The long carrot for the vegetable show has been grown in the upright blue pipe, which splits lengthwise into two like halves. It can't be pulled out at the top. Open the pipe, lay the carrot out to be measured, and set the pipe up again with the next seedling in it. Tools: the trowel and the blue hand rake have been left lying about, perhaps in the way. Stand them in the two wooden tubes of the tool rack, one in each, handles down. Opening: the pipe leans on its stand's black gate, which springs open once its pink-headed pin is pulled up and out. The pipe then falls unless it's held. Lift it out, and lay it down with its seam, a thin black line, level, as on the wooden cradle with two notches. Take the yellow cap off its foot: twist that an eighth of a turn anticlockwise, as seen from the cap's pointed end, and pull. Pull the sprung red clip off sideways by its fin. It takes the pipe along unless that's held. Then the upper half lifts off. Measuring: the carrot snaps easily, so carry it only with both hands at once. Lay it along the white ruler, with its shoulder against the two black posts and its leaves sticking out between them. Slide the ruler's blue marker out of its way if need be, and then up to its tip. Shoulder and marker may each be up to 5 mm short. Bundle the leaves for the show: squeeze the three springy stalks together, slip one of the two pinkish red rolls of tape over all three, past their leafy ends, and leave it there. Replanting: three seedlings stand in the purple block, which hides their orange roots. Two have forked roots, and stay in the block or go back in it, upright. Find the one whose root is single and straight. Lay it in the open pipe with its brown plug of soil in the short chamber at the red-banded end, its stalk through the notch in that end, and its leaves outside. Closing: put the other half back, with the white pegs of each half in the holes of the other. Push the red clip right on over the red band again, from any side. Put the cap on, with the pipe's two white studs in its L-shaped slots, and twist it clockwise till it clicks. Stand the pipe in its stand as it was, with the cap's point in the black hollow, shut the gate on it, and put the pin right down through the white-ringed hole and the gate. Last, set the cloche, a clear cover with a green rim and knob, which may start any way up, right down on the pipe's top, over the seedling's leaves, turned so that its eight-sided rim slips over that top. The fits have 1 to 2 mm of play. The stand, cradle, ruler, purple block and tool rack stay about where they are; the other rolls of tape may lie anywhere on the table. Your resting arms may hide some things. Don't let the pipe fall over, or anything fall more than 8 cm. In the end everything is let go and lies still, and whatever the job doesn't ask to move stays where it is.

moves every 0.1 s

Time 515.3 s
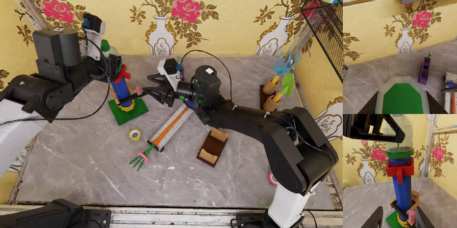C560 R474619349403501524524503597043 L452595357521546587596508473056

L499503501
hold
hold
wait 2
L499501500499500500500
L498502500
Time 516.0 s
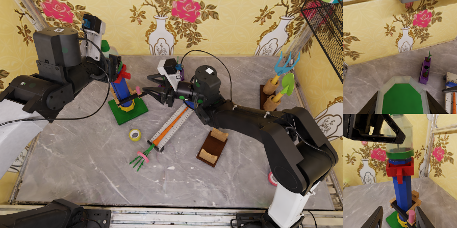C560 R474619349403501524524503597043 L451595358520546587596508474056

L498502500
L499502500
L500503499
L500504499498500501500
L500506499
L500507499
L500509499
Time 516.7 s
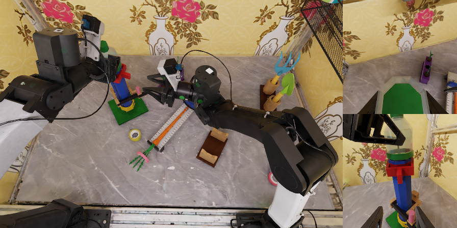C560 R474619349403501524524503597043 L451596358519546586596508474056

L500509499
L500508500498500501500
L500510499
L500510498497500501500
L500510498497500501500
